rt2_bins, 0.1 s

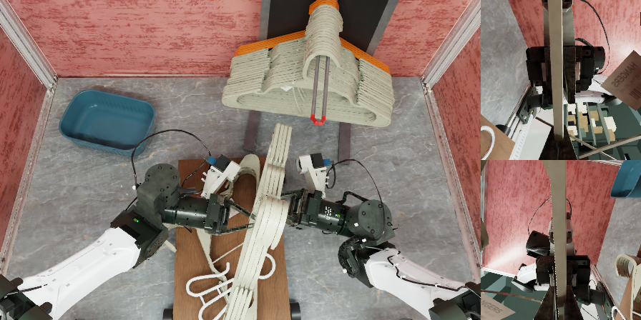R 258 -49 248, 23 97 13, 20 8 -98, 11. L 220 -25 239, -14 -99 -9, -22 -6 97, 4. Camera 10 7 913, 45 -1 -89, -1 -100 1

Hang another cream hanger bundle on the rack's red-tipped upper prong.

0 128 128 128 128 128 128 255 128 128 128 128 128 128 255
